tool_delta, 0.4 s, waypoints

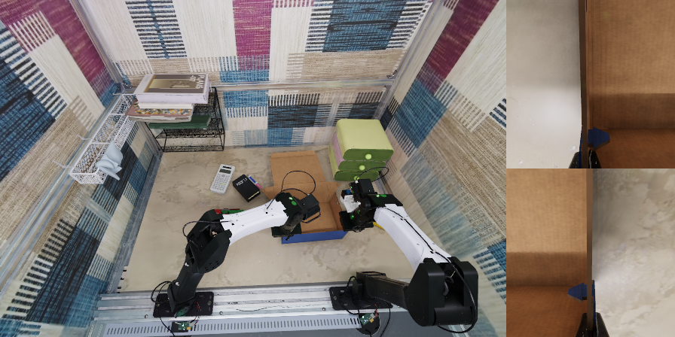R 338 788 346, -3 99 17, 100 1 8, 5. L 93 792 329, -1 98 18, 100 0 8, 5. Camera 883, -2 78 63, 100 3 0

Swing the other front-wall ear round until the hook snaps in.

R480513503502497503495 L489514504502498503495
